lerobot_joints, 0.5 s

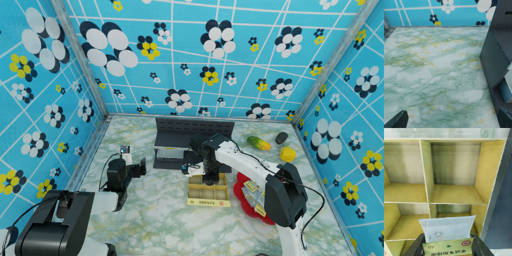R joints 42 122 104 -71 4 -47, 316 -40 74, 4 -6 -100, 100 -1 4, 46. L joints -1 89 22 43 -2 -2, 388 304 82, 92 2 -40, 2 -100 1, 93. Camera -51 45 797, 67 0 -74, 3 -100 3
{"right_j1.pos": 41.8, "right_j2.pos": 122.3, "right_j3.pos": 103.7, "right_j4.pos": -71.2, "right_j5.pos": 4.3, "right_j6.pos": -47.4, "right_grip.pos": 50, "left_j1.pos": -1.4, "left_j2.pos": 88.8, "left_j3.pos": 22.1, "left_j4.pos": 43.2, "left_j5.pos": -2.1, "left_j6.pos": -1.8, "left_grip.pos": 100}

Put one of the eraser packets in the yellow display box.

{"right_j1.pos": 42.1, "right_j2.pos": 123.7, "right_j3.pos": 105.0, "right_j4.pos": -69.6, "right_j5.pos": 6.3, "right_j6.pos": -47.1, "right_grip.pos": 46, "left_j1.pos": -1.4, "left_j2.pos": 88.8, "left_j3.pos": 22.1, "left_j4.pos": 43.2, "left_j5.pos": -2.1, "left_j6.pos": -1.8, "left_grip.pos": 100}
